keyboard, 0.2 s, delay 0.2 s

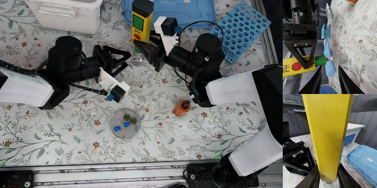R 62 550 366, -84 10 54, 54 1 84, 35. L 21 604 325, 86 29 42, -19 95 -26, 37. Camera 694, 11 93 35, 99 -11 0

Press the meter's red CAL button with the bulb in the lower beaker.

R> a21 r19 i2 q2 l1 x35 L> a21 r6 s15 q5 j3 x1
